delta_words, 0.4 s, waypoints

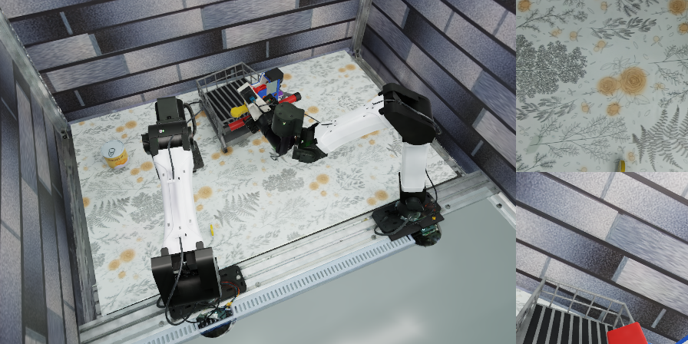R -26 694 763, -48 -5 87, 81 -41 42, 0. L -189 722 538, -16 90 40, 93 0 37, 19. Camera 955, 0 81 59, 100 0 0

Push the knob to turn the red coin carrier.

R right 16 up 16 away 11 tipnear 1 cw 2 tipleft 3 L near 1 tipaway 0 close 1
